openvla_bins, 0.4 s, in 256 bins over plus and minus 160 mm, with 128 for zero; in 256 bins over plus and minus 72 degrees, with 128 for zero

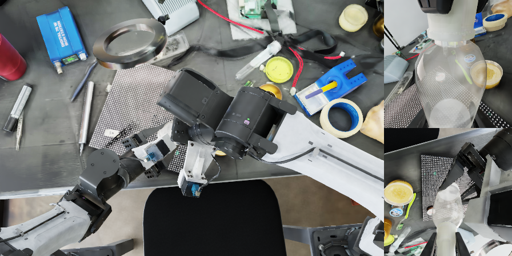R -8 5 642, -31 5 95, -93 -21 -30, 24. L -50 17 737, 70 -55 45, 56 82 12, 50. Camera 820, 0 -26 -97

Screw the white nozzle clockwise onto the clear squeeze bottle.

128 128 128 111 131 179 52 128 128 128 128 128 128 118
